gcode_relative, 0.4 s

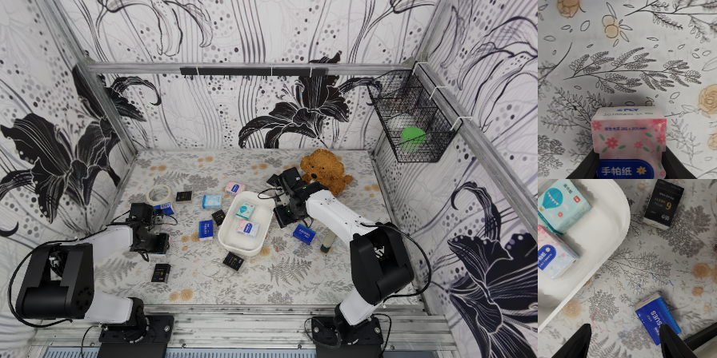R 321 -144 119, 31 16 -94, 44 -90 0, 63. L 257 309 17, 28 -1 -96, -4 -100 0, 44. Camera -142 -84 888, 63 1 -77, 1 -100 0

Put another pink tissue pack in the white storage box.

T1 G91 G1 X0.0 Y0.0 Z0.0 A0.0 B0.0 C0.0 S64.7
T2 G91 G1 X-1.1 Y0.4 Z30.9 A-0.1 B0.2 C-0.1 S30.5
